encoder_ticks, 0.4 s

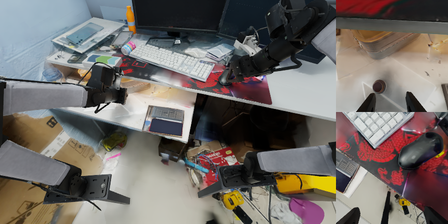R joints 1 74 83 -73 -6 -13, 286 -280 262, 42 14 -90, 28 -96 -1, 86. L joints -21 88 43 0 -4 -5, 379 186 92, 69 -17 -70, -25 -97 -1, 42. Camera -89 14 578, 59 -7 -81, -7 -100 3
2063,2891,2991,1218,1976,1901,86,1813,3050,2541,2052,2000,1997,42

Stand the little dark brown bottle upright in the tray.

2063,2891,2991,1218,1976,1901,87,1863,3077,2554,2073,2076,2072,50
